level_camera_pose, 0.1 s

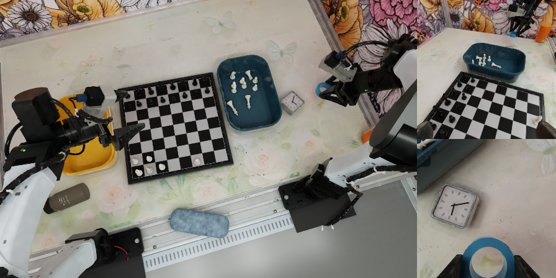R 347 710 371, -52 82 25, 50 5 87, 47. L -180 573 245, 83 29 48, 51 -2 -86, 91. Camera 792, 0 96 29, 100 0 0
R587678343448582525550505587047 L455643311583529548551498414091

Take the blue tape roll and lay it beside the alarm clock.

R585685343446582518534501594002 L455643311583529548550497414092
